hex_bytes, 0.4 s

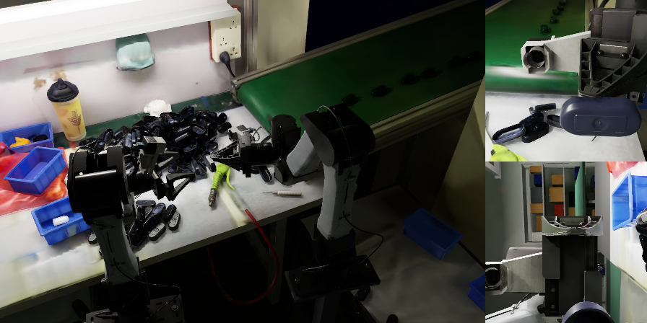R -72 757 876, -100 1 -7, 1 100 -3, 1. L -151 766 852, 87 1 50, 50 -2 -87, 88. Camera 935, 0 66 75, 100 0 0

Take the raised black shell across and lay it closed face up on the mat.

8047FB7FA800800800FFF8008008008008008000C6
